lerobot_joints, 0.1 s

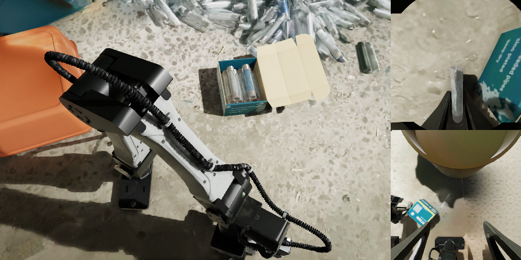R joints -12 78 97 -84 -6 -12, 277 -273 307, 44 0 -90, 1 -100 0, 94. L joints -31 89 41 -28 8 -13, 231 67 16, 13 -23 -96, -33 -93 18, 25. Camera 145 1 750, -1 42 -91, 100 3 0
{"right_j1.pos": -12.3, "right_j2.pos": 77.9, "right_j3.pos": 97.2, "right_j4.pos": -83.8, "right_j5.pos": -5.6, "right_j6.pos": -11.8, "right_grip.pos": 100, "left_j1.pos": -30.5, "left_j2.pos": 89.5, "left_j3.pos": 41.2, "left_j4.pos": -28.1, "left_j5.pos": 7.7, "left_j6.pos": -12.9, "left_grip.pos": 27}

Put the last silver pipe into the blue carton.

{"right_j1.pos": -12.3, "right_j2.pos": 77.9, "right_j3.pos": 97.2, "right_j4.pos": -83.8, "right_j5.pos": -5.6, "right_j6.pos": -11.8, "right_grip.pos": 100, "left_j1.pos": -30.4, "left_j2.pos": 89.5, "left_j3.pos": 41.1, "left_j4.pos": -28.1, "left_j5.pos": 7.2, "left_j6.pos": -13.1, "left_grip.pos": 26}
